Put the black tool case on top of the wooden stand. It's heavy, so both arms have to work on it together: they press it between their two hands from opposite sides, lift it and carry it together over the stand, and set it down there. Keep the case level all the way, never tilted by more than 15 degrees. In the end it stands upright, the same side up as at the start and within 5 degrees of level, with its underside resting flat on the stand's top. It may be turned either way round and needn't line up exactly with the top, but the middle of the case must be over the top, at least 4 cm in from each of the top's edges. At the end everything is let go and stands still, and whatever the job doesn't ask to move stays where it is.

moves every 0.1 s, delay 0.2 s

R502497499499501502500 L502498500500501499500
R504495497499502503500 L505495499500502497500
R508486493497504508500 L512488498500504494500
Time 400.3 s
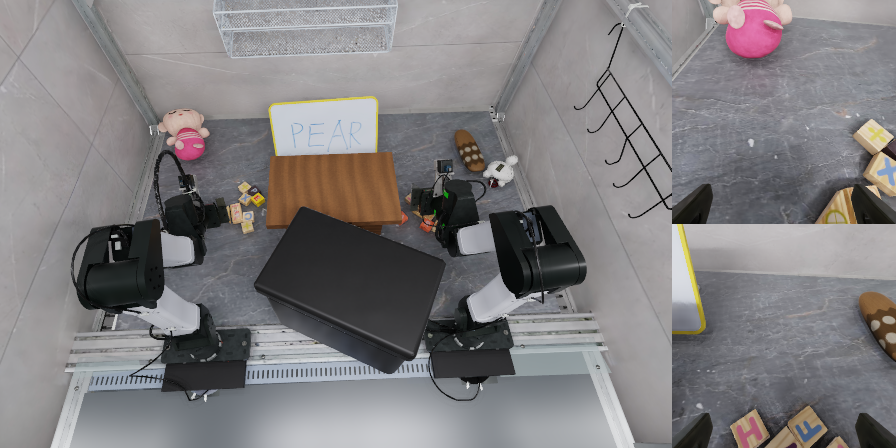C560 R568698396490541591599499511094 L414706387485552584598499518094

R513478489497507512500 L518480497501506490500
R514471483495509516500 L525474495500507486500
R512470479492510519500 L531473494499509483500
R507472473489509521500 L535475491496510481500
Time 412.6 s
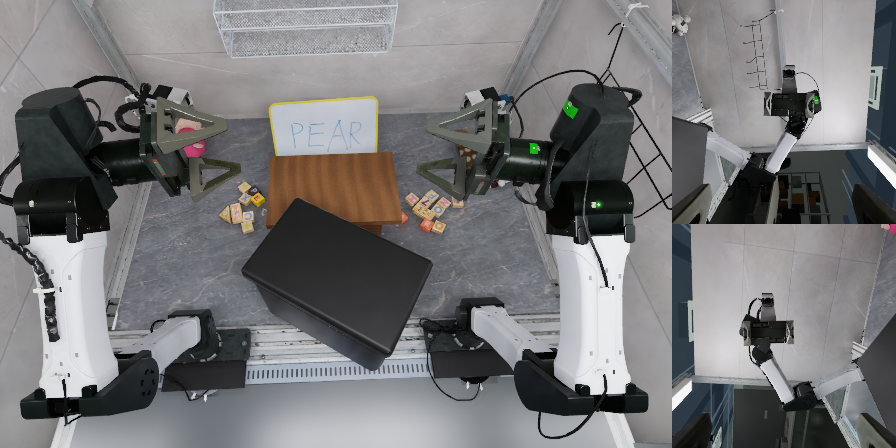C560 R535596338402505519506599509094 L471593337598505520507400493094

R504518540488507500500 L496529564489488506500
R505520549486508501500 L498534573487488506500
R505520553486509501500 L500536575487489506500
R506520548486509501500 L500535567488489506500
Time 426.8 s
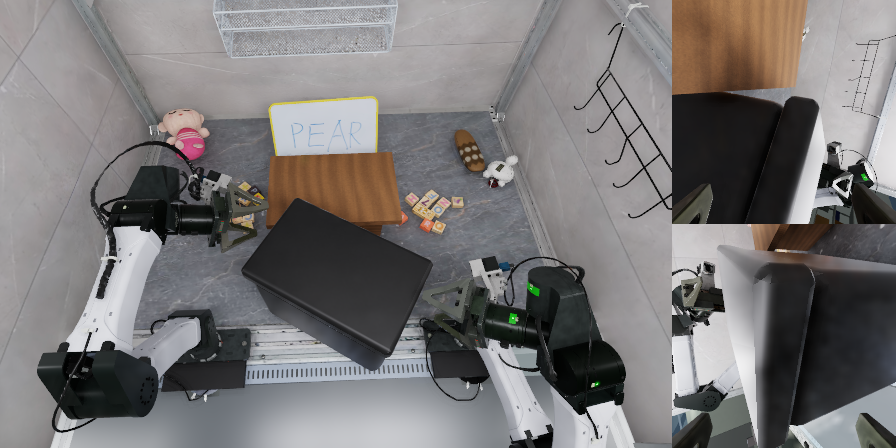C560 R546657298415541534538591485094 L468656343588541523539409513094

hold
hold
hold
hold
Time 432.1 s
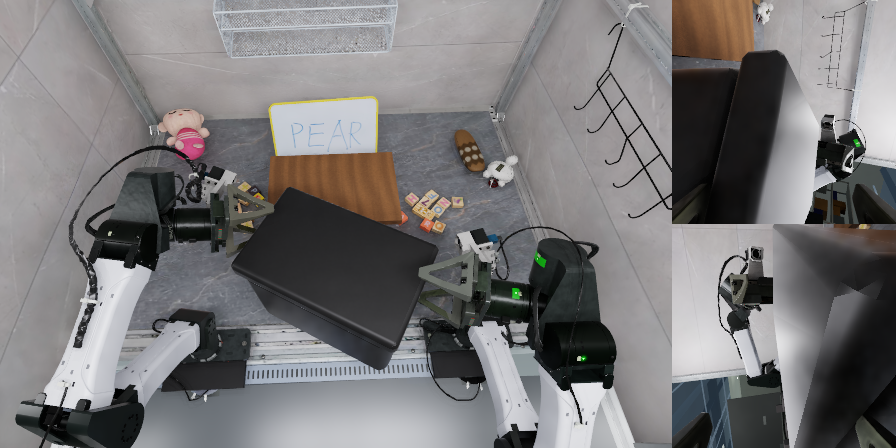C560 R538631303405516526515599494094 L474635331593528522529404500095

R508457531505516503500 L503451466489511486500
R508446531506516505500 L502443470489510486500
R507441539509514505500 L502438481492509487500
R506443546510510505500 L502441491493508488500
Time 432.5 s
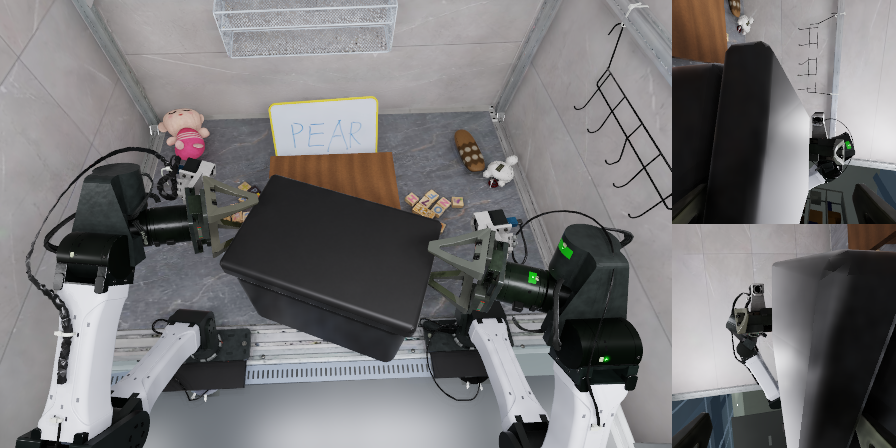C560 R539619306407514535512599493094 L472621327593522528523403501095

R506454556508506504500 L504454502494510489500
R505465560507503504500 L505468513493511490500
R505474552507502503500 L506481513494512492500
R503479548509500502500 L508484513495513492500
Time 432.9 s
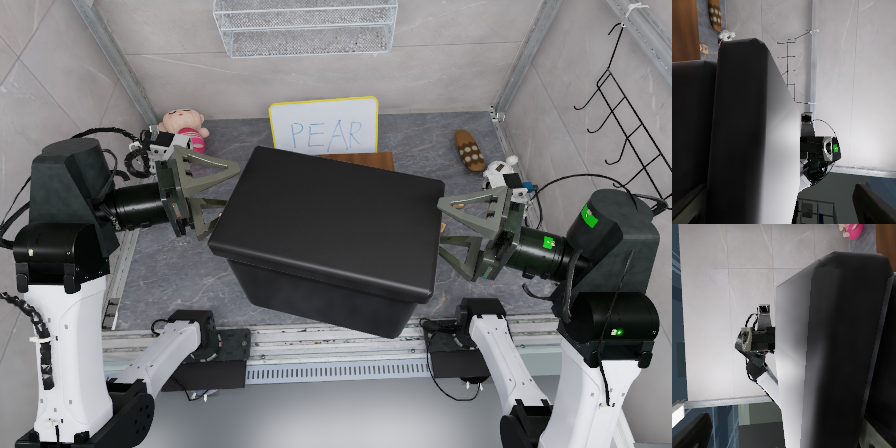C560 R539606318408509538507600494094 L470605331592518535519402501095

R501481544511499500500 L508485514497514492500
R501484538511499500500 L508485508498514492500
R500485540511499500500 L509486512499514492500
R499486541512499500500 L509487515500515492500
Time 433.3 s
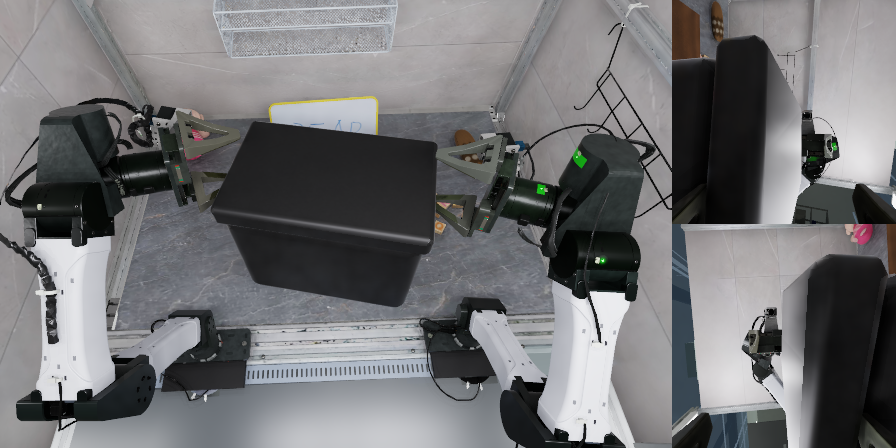C560 R539603333406507534505600493094 L469604343591519535519402505095

R499486533512500500500 L510487511500515493500
R498486534512500501500 L510487514501516493500
R498486537511501501500 L511487515502516492500
R497486528512502501500 L511487509503516492500
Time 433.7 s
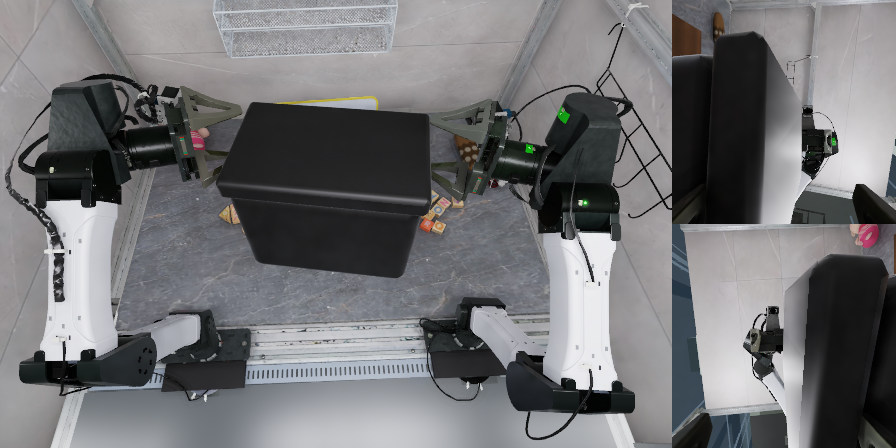C560 R539602347405506530504600493094 L469604354591520536519402507095

R497487531511502501500 L512489511503515492500
R496486533511502501500 L513488513503516492500
R496486529511502501500 L513488509502516492500
R495486531511502502500 L514490511503516492500
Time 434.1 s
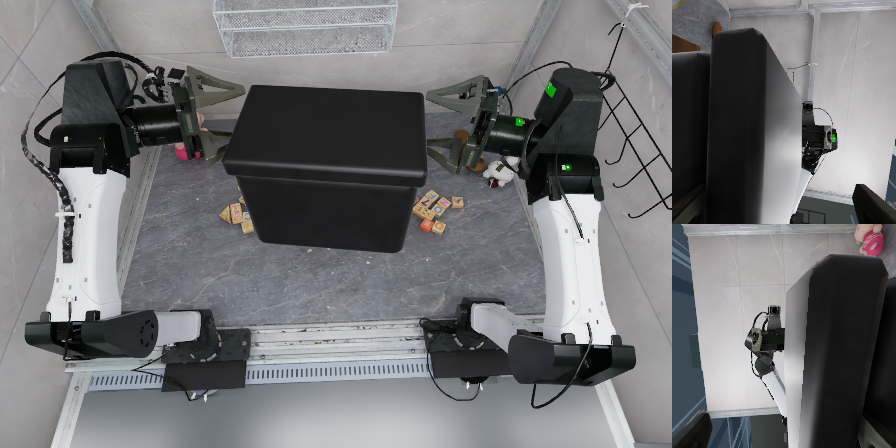C560 R539603362404504528503600495094 L468604366592519535518402507095

R494484531511502502500 L514490510505516492500
R493482524511503502500 L514488504505516493500
R492484523511503501500 L515491502505516493500
R491485521510503501500 L516493500505517493500
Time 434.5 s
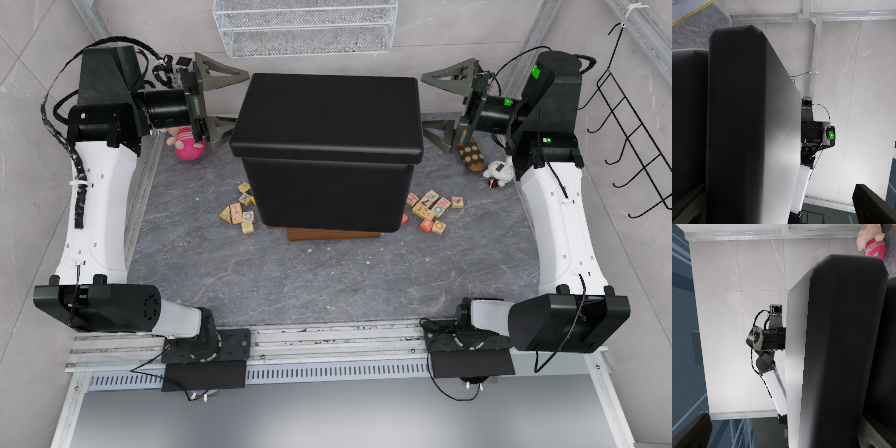C560 R539606373403502525501600496094 L468607376592520535518402507095

R491487516510502501500 L516495494506517493500
R490489512509502501500 L516497491506517493500
R490489504509502501500 L516498486506517493500
R490492499508502500500 L517500482506518493500
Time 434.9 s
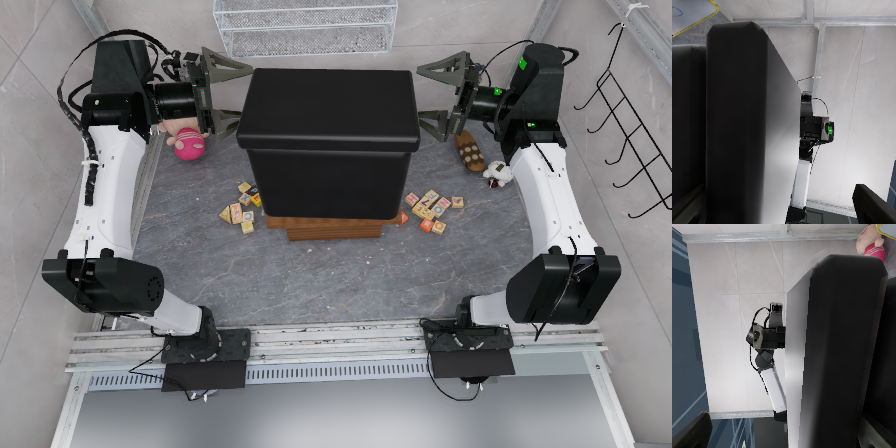C560 R539611382402501522501600497094 L468610382592520534518402508095

R491500500502504500500 L515510485500515495500
R492509503496505501500 L513519490494512496500
R491507501495505501500 L513517490493511496500
R492509503493506500500 L512521492491509497500
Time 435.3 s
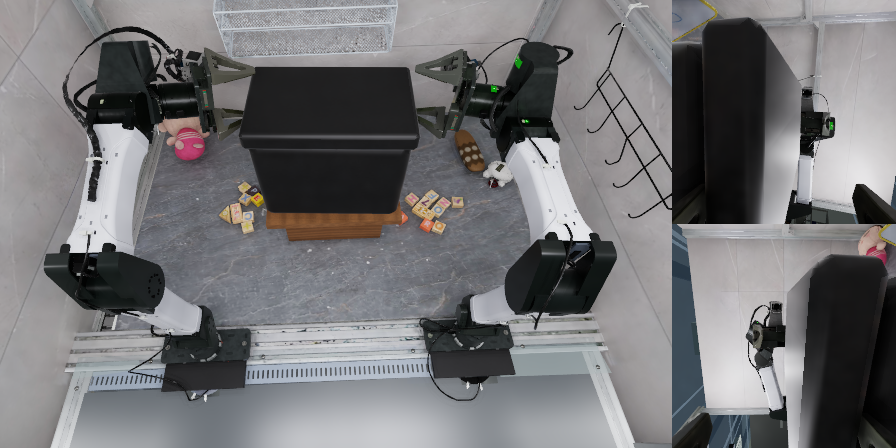C560 R539612384402501520501600498094 L469612383592520532519402506095

R493507503492507500500 L511521493491507498500
R494512505490508500500 L510525495489506498500
R494511505490508500500 L510524495489506498500
R494515507488509500500 L509527497488505499500
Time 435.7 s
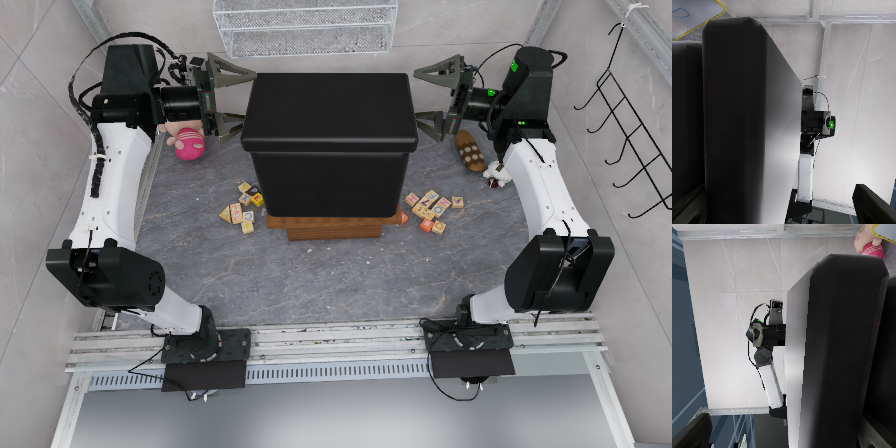C560 R539614384402501519500600497094 L468614383593521532519402508095

R495518508487509500500 L508530498486504500500
R495520509486509500500 L508533499485503500500
R495522510484510500500 L507536500484503501500
R496525511483510500500 L506538501483502501500
R496527512482510500500 L506541502482501502500
R497528513481510500500 L505543503481501502500
R497528513481511500500 L505543503482501502500
R497528513482511500500 L506542503482501502500
R497528514482511500500 L506542503482501502500
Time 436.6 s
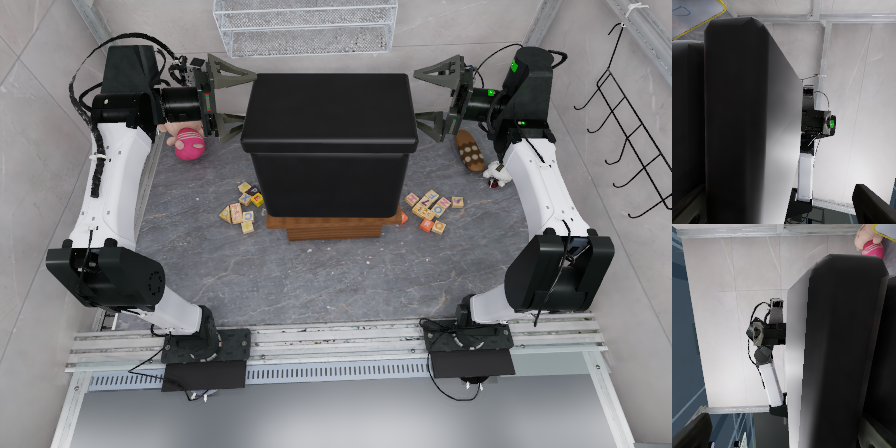C560 R539614384402501518500600496094 L468614383593521531519402509095

R497528514482511500500 L505542503482501502500
R497528514482512500500 L506542503482501502500
R497528514482512500500 L506542504482501502500
R497528514482512500500 L506542504482500502500
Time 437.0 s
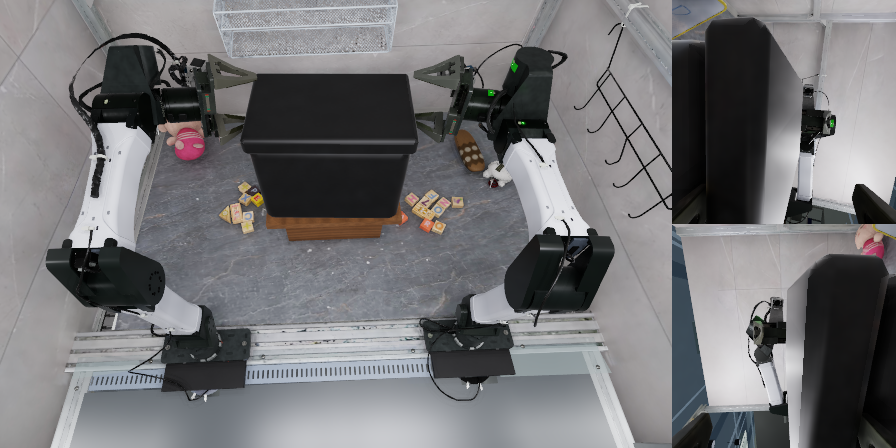C560 R539615384402501518500600496094 L468615383593521531519402509095

R497528514482512499500 L506542504482500502500
R507532522482518499500 L495550510482495505500
R517536530483525498500 L485558516482490509500
R525534529484527498500 L477555515483488508500
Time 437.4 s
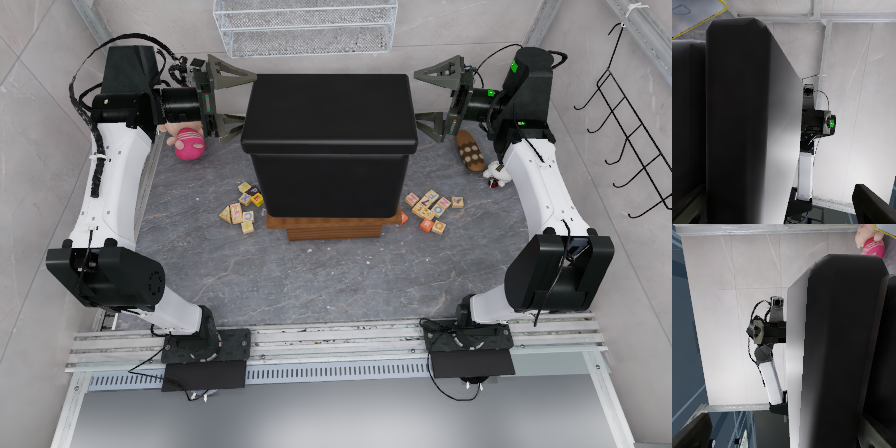C560 R539615384402501517500600496094 L468615383593521531519402509095

R533532528485529498500 L469551515484485508500
R541521523489530499500 L461535513489483507500
R542512516492528500500 L456523510492482506500
R537505511494524500500 L461513506495484505500
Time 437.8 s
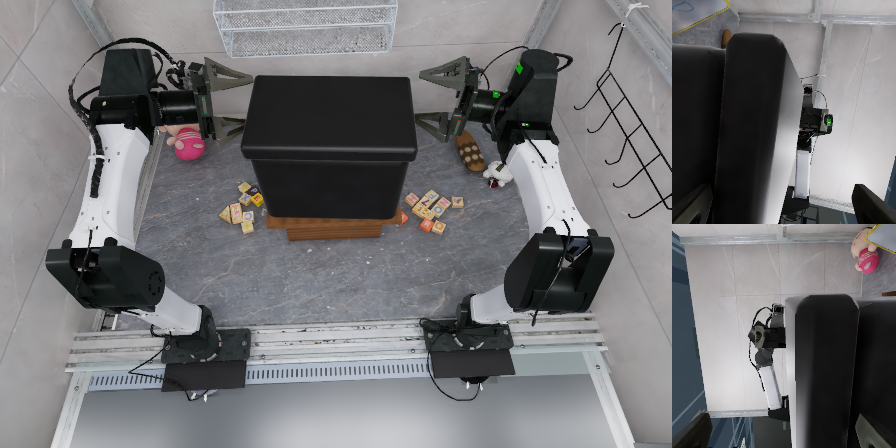C560 R544615386403501525501600498094 L464615383592519533517402510094

R531502510496521501500 L467505505497486503500
R521509512492518502500 L476516508494488504500
R515513515489517503500 L482528514489489504500
R511517516485516504500 L485540520485489505500
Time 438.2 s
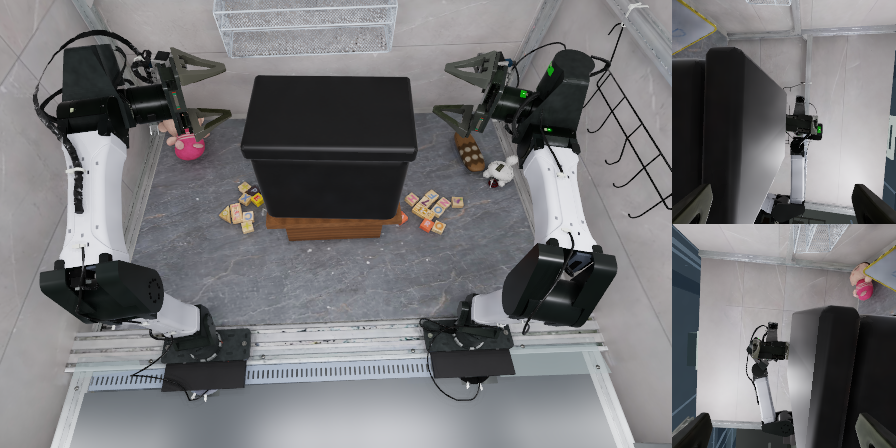C560 R552610384405499532503599510094 L457604378591513539515401499094

R511519518484517505500 L484545525483488505500
R511519519484517505500 L484547526482487505500
R512519519484518505500 L483548526482487505500
R511520519483517505500 L484547526482487505500
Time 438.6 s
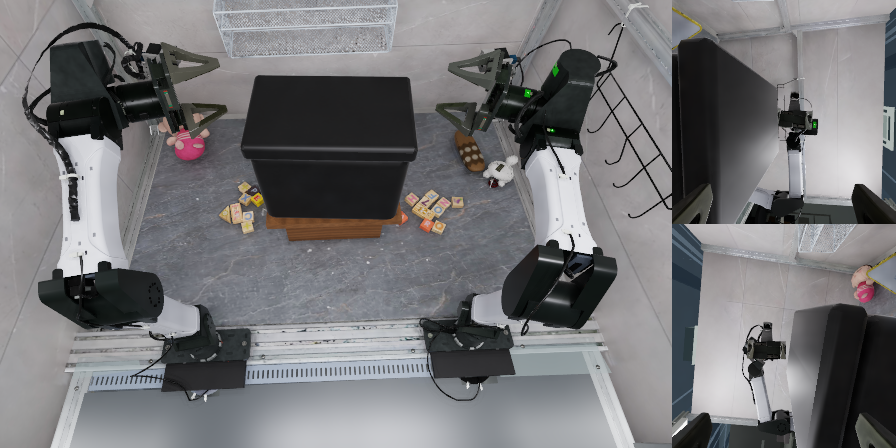C560 R552609383405499531503599512094 L457602377592511538514401496094

R511520521484516505500 L487542523484488505500
R511518522485515504500 L491531516488490505500
R510515520488513503500 L494518508493492505500
R508510517491511502500 L495508505497494504500
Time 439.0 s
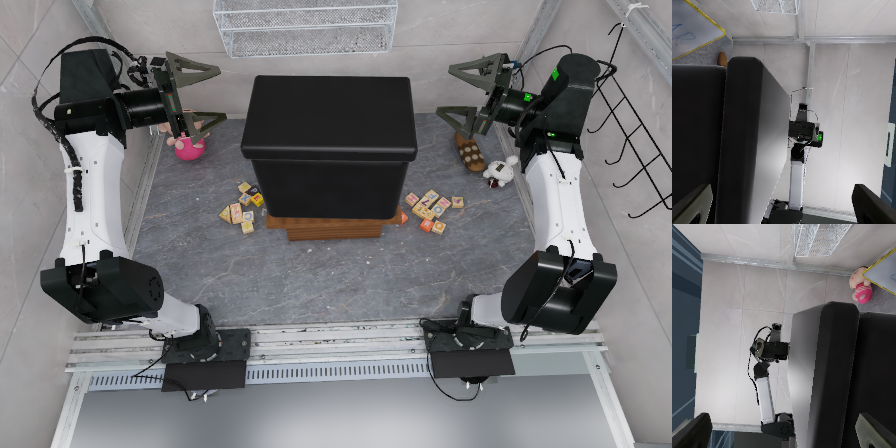C560 R553611384407500536502600505094 L455612382589517542515402510094

R506507513495509501500 L497504503499496503500
R505504510497506501500 L498501501500498502500
R503502506499504500500
R501501503 L500498499
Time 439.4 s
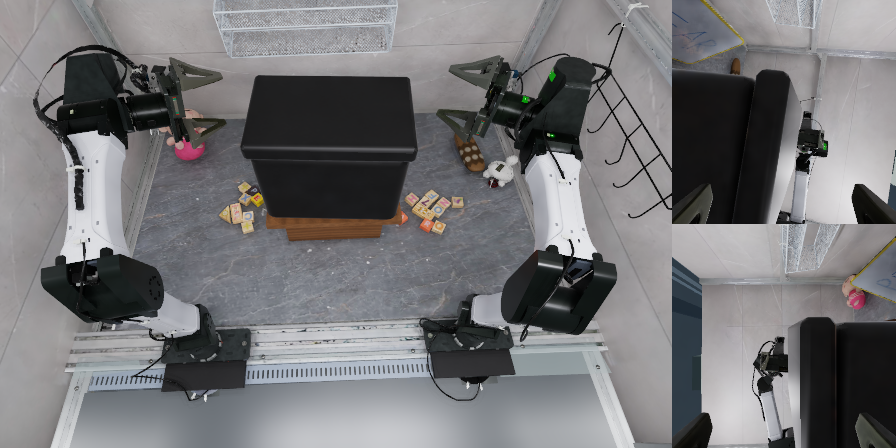C560 R554614387410502544501600498094 L453615383586522545517403514094

L500496499
L500496499
L501496499
L501496499
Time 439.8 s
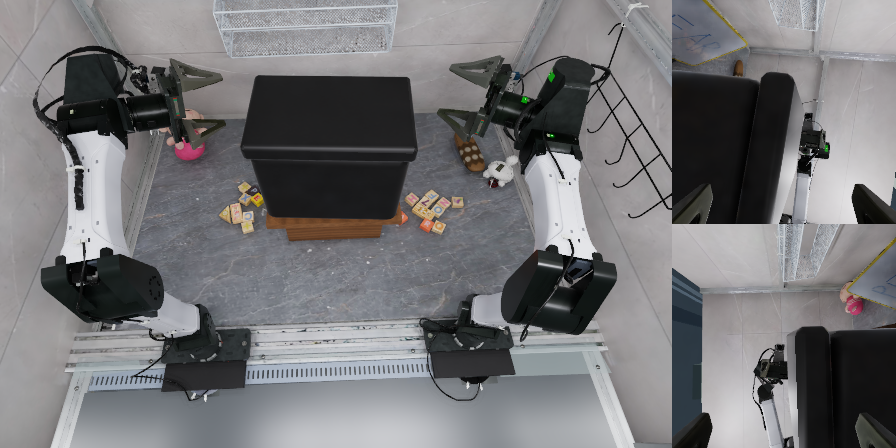C560 R555614388411502546500600496094 L453615383586523546518403514094

L501496499
L501496499
L501497499
L501498499
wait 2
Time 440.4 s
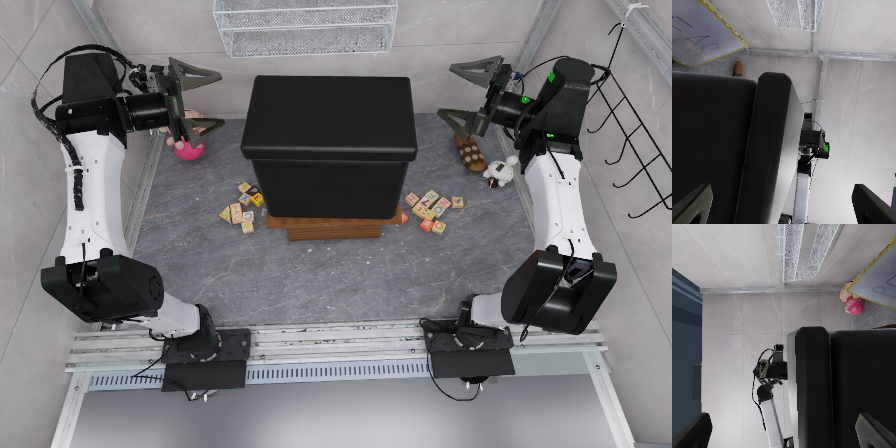C560 R555614388411502546501600497094 L453614383586522546518403514094

hold
hold
hold
hold
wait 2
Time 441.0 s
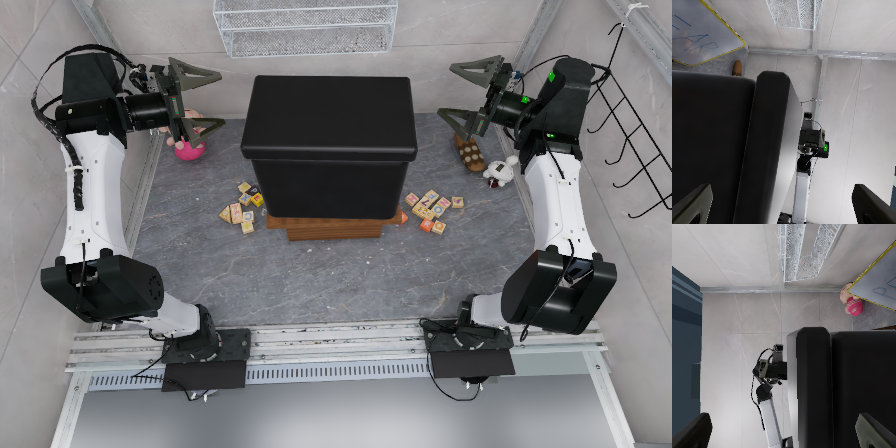C560 R555614388411502546501600498094 L453614383586522546518403513094

hold
hold
hold
hold
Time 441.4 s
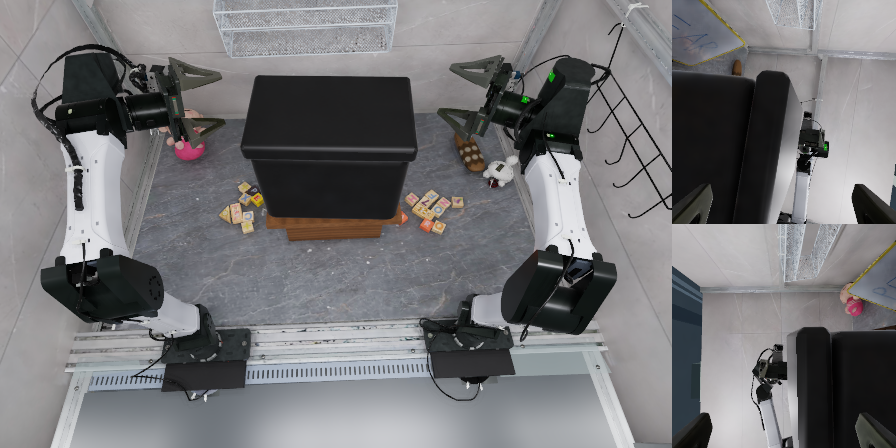C560 R555614388411502546501600498094 L453614383586522545518403513094

done
